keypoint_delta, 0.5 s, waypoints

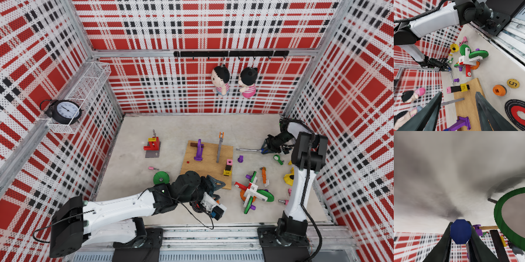R 387 855 562, -47 88 1, -11 -5 -99, 26. L 89 680 258, 86 46 24, -31 82 -48, 62. Camera 880, 0 77 64, 100 0 0

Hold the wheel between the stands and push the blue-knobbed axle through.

R461418484502501463504500515 L531499483507492522461505565
